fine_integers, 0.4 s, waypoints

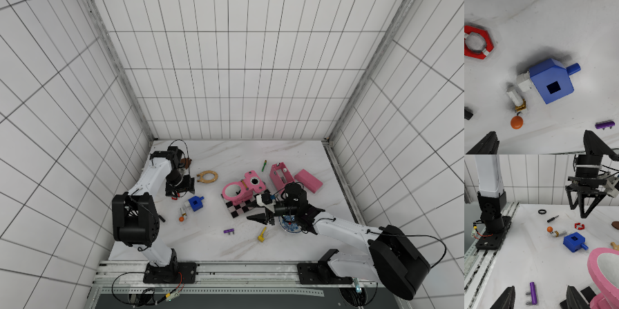R 181 -8 180, -2 98 -21, 100 2 0, 47. L 290 273 122, -3 -16 -99, 14 -98 15, 76. Camera -119 57 882, 64 1 -76, 0 -100 0
18130,-783,18000,-13502,-13766,-10876,4707,29024,27338,12217,29785,1990,-650,7636

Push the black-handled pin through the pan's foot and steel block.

18124,-781,17980,-13504,-13765,-10872,4804,24801,37014,9931,28085,9373,-3608,7680
